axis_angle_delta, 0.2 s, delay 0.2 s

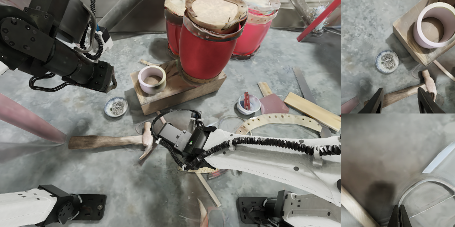R 211 -69 16, 41 -9 -91, -17 -99 2, 3. L 322 191 225, 39 -10 -92, -26 -96 -1, 48. Camera 55 0 562, 45 1 -89, 2 -100 -1

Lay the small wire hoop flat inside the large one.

right position: 0.2 0.3 1.9; rotation: 0.98 -0.21 -0.01 0.8; gripper: 0.0
left position: 0.0 0.0 0.0; rotation: 0.37 0.93 0.08 0.1; gripper: 4.8
